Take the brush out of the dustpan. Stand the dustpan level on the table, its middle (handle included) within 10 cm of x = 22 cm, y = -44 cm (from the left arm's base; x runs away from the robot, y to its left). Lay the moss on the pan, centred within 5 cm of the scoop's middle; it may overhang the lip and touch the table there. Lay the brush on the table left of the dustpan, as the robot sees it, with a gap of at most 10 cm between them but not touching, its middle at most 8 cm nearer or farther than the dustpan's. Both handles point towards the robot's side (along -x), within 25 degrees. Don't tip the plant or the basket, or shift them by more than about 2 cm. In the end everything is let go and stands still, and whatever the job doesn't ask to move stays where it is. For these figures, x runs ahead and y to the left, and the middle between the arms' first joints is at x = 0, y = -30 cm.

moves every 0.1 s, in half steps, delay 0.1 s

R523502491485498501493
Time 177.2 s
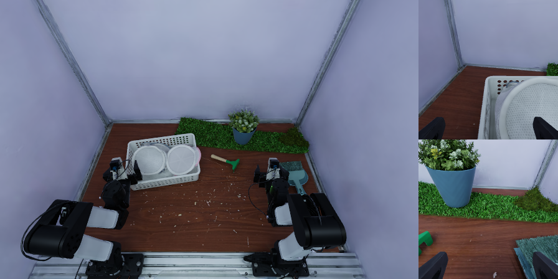C551 R570700370508520598600494493093 L411689368478506597598502522093

R546506480468494503493
R562504474456492502488
R556514473448486504492
R544546465435480507488
R540564456428478509492
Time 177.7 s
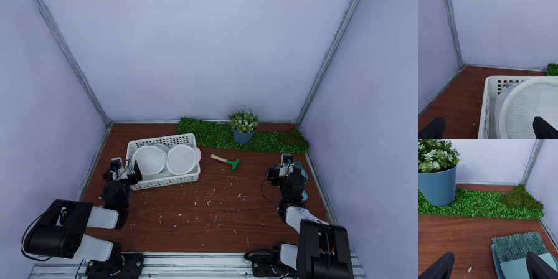C551 R585695367510536593599493492076 L411689368478506597598502522093

R537560451428476509488
R535544451434476510492
R513536462453478509495
R510536461454480509492
R508534461458482510492
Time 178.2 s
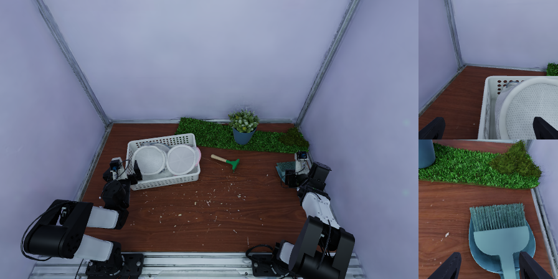C551 R596701361503565575600495499061 L411689368478506597598502522093

R518518469461484509495
R513508479474488506500
R505510479478486505492
R501510480480488505492
R508506483480490505495
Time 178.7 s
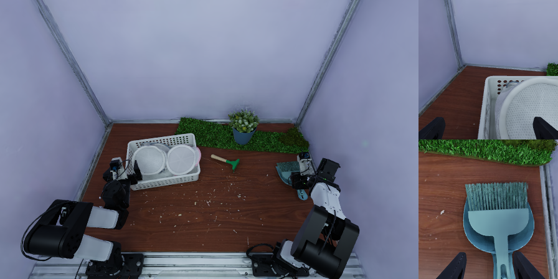C551 R600703357498578563600498505049 L411689368478506597598502522093

R509500488484492506500
R509500488484492504500
R507502487484492504500
R507502487484492504500
R504502491488494505500
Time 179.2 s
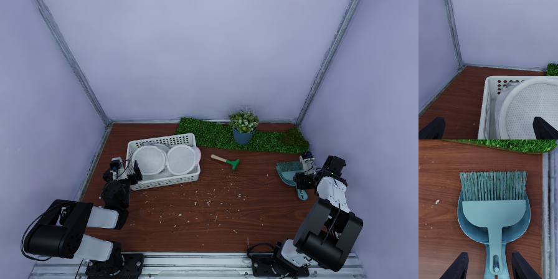C551 R604703356496583555600500508049 L411689368478506597598502522093

R500502492491496504500
R498500493495496503500
R497498495
hold
hold
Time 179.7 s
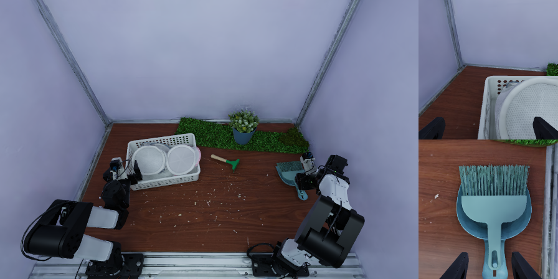C551 R604704355495585553600501509049 L411689368478506597598502522093

R498496500
R500498502
hold
hold
hold
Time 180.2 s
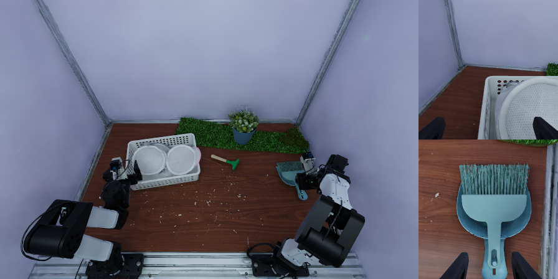C551 R604704354494585552600501509049 L411689368478506597598502522093

hold
hold
hold
hold
R504522516
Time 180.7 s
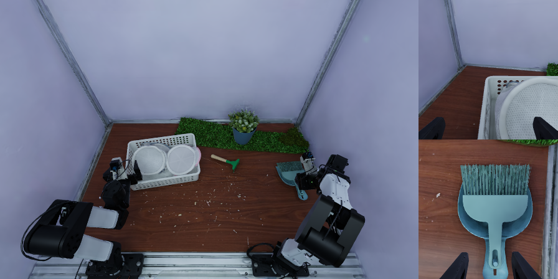C551 R604704355493585552600502510049 L411689368478506597598502522093

R508540525
R509546529
R508544527
R505538522
R500538516
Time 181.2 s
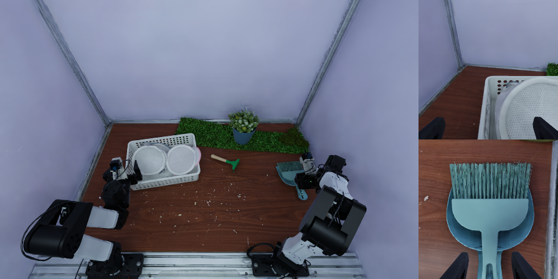C551 R606710359493585552600502510049 L411689368478506597598502522093

R495536511
R492534506
R493530504
R491532502
R492532500
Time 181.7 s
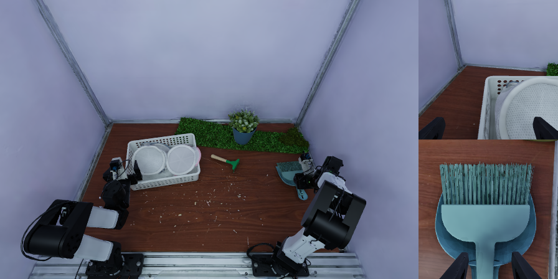C551 R607714361494584553600501510049 L411689368478506597598502522093

R490532500
R490528498
R490522498
R490518498
R491516496
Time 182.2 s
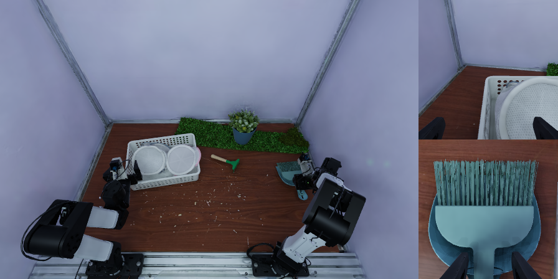C551 R607717361494584554600501510049 L411689368478506597598502522093

R489518495
R489516493
R491514494
R497508495
R500504498
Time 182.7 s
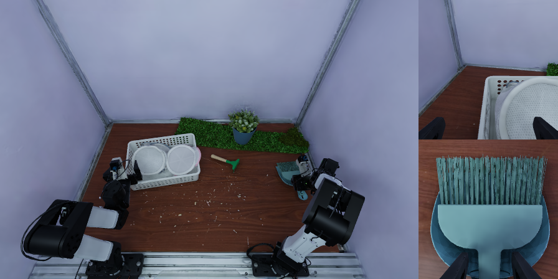C551 R605718361493585553599502510049 L411689368478506597598502522093

hold
hold
R500502498498498500492
R500500498498498500492
R500500500500498500484
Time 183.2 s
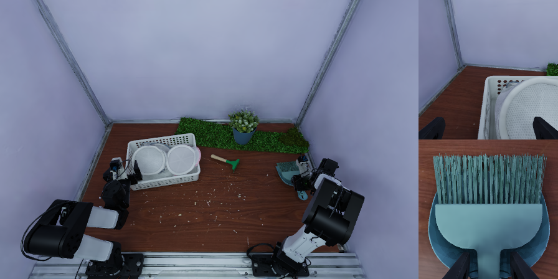C551 R606719361494585552600502509041 L411689368478506597598502522093

R500500500500498500484
R500498500500498500484
R500498500500498500484
R500498500500498500484
R500498500500500502492
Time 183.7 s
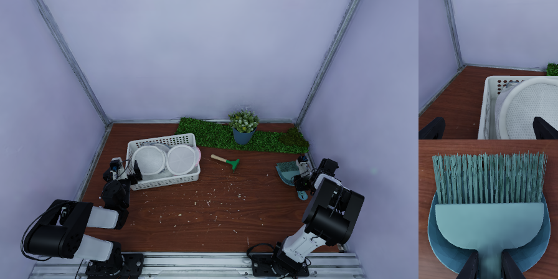C551 R606719361494585552600501509027 L411689368478506597598502522093

R500498500500500502492
R500498500500500502492
hold
hold
hold
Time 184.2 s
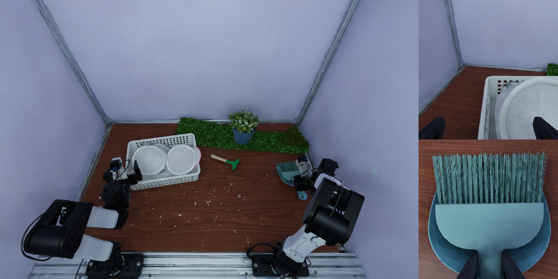C551 R606719361494585552600502510027 L411689368478506597598502522093

R492466498
R483434496
R456436487
R432444483505502497490
R415470477505504497490
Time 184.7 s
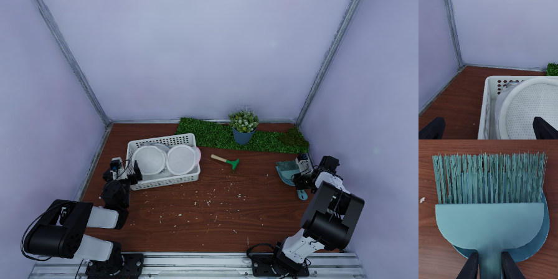C551 R601711360492585552599502512027 L411689368478506597598502522093

R433496471500506500490
R439504471498510500490
R442500477501512496490
R426496476503510497490
R447492483507512496490
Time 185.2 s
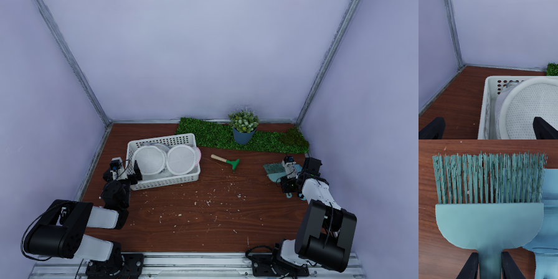C551 R583712353490587549599504514027 L411689368478506597598502522093

R452492484507514496490
R447496483507516496490
R431496481507514496490
R449492488509514496490
R455492489509516496490
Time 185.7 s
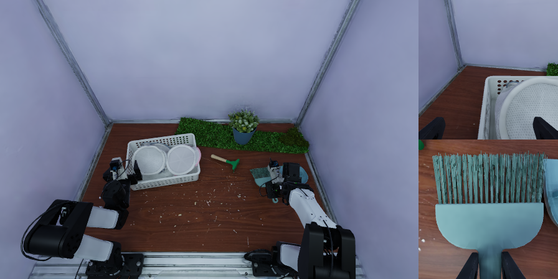C551 R568712348490587549599503514027 L411689368478506597598502522093

R452496486507518498490
R432498481507516498490
R450496486507516498490
R456496485507520498490
R453498482509520498490
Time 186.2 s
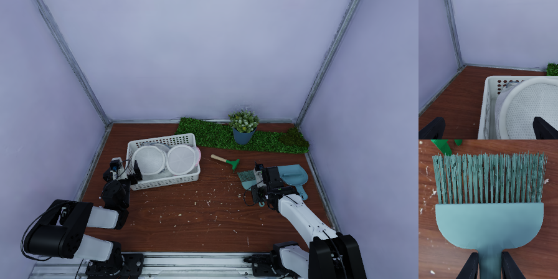C551 R555712345491587549599502513027 L411689368478506597598502522093

R437498478509518498490
R454498485509518498490
R460496488509522498490
R453496489509522498490
R435494486511518498490
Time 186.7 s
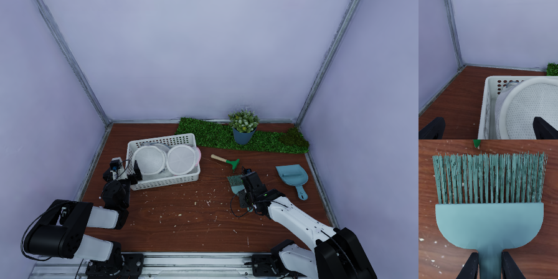C551 R541715338493588547599501513027 L411689368478506597598502522093

R449486500514520501490
R450480504516522502490
R444480503516522504490
R427482496514518503490
R444484501514518503490
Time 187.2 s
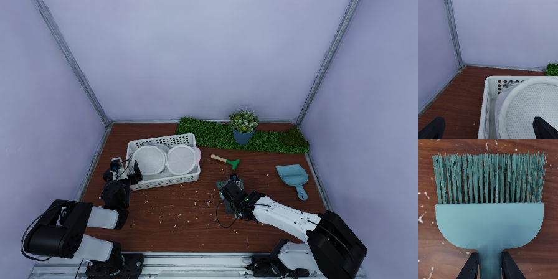C551 R526715333495588547599500512027 L411689368478506597598502522093

R446484501514518503490
R443484498514518501490
R425484494514516501490
R441484498514516503490
R445486497516516504490
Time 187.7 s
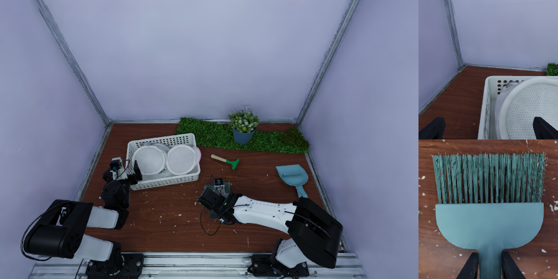C551 R511716329496588547600500510027 L411689368478506597598502522093

R443486496514516501490
R426488490514514501490
R441486496514514501490
R448492495514514501490
R455498497514514501490
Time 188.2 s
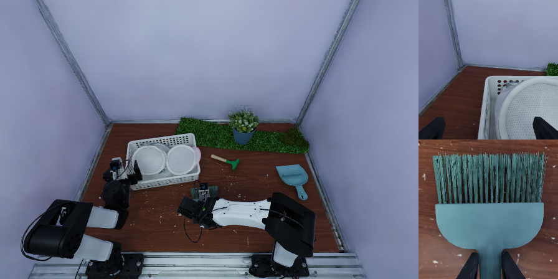C551 R498716325497588548600500506027 L411689368478506597598502522093

R449502498514512501490
R455502497514510501490
R470494503514510501490
R485498509514510501490
R495504513514508501490
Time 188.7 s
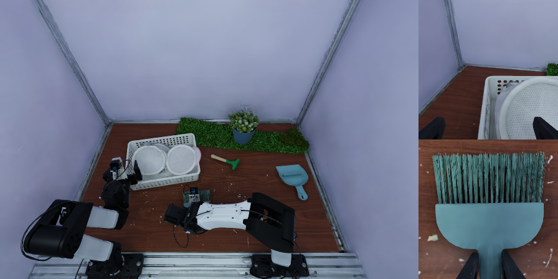C551 R489719322498588548600500504027 L411689368478506597598502522093

R497510514512506501490
R495510513514506501490
R495508513514504501490
R495508511514504501490
R495510511514504503490
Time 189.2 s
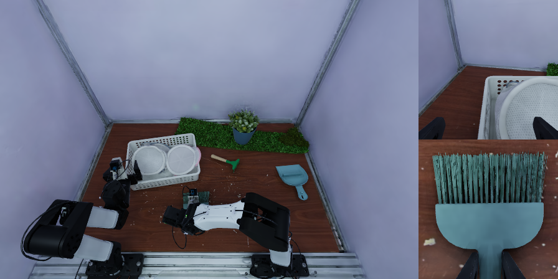C551 R489723322500588548600499503027 L411689368478506597598502522093

R497508512514504501490
R502504511514504501490
R506504510513504499490
R508502508511504498490
R508502508511504498490
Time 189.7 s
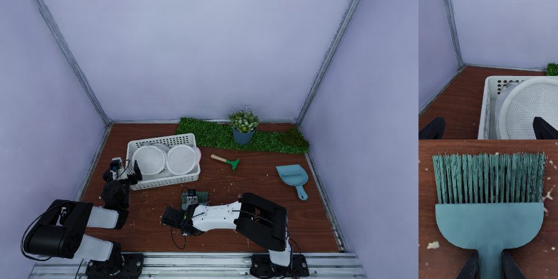C551 R487724323498587549600501503027 L411689368478506597598502522093

R509502506511504498490
R509502506511504498490
R509500506509504498490
R507500506507502498490
R505498505
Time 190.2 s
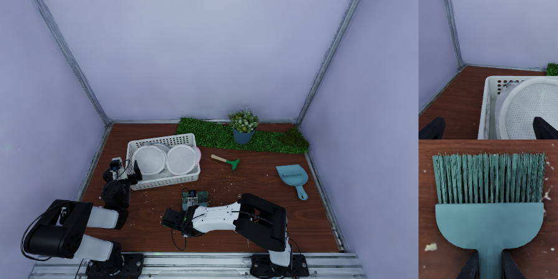C551 R488724323499585552600500501027 L411689368478506597598502522093

R503498503
hold
hold
hold
hold
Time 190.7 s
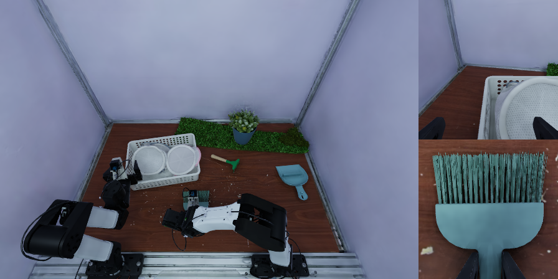C551 R488724323500585553600499501027 L411689368478506597598502522093

R498500500500500502525
R498500500500500502525
R498500500500500502517
hold
hold
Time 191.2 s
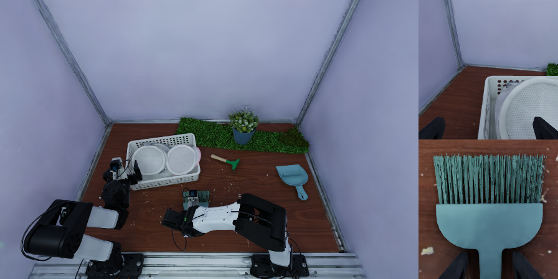C551 R488724324500585553600500501051 L411689368478506597598502522093

hold
R501474496
R499448494
R517406498498498500500
R528366505495498503500
R551376510495498505500
R573410514492496500500
R592450512489496493500
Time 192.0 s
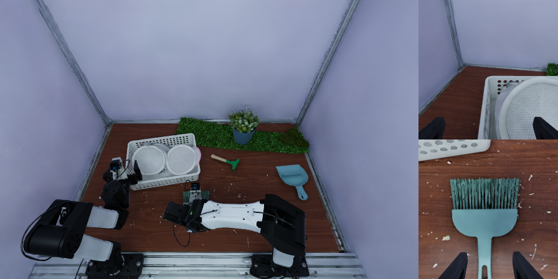C551 R493705325496584554600505501051 L411689368478506597598502522093

R574482502488494491500
R572494501487492493500
R571496503488492497500
R586498509488492497500
R560492508491494502500
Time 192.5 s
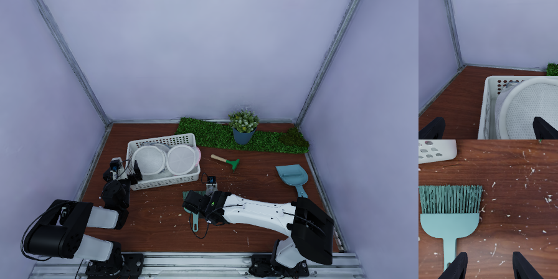C551 R511703327501587550600499500051 L411689368478506597598502522093

R556492508493492502500
R560496507491490502500
R576498508491490502500
R555494509493490504500
R552494507493488504500
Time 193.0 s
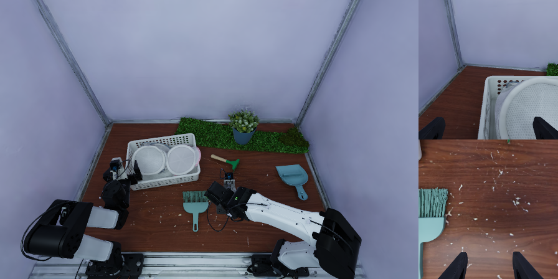C551 R527702330502588548600498499051 L411689368478506597598502522093

R558496508493488504500
R572498509493488504500
R551494509495488505500
R548494508495484505505
R552498507493484502505
